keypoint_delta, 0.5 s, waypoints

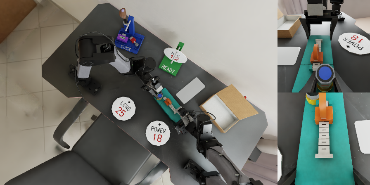R 217 933 49, -41 74 53, 79 0 61, 82. L 106 897 161, 59 34 -73, -78 1 -63, 28. Camera 952, 0 98 19, 100 0 0

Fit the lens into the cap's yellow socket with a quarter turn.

R501500500492502490506504503 L500500500479500483521500517
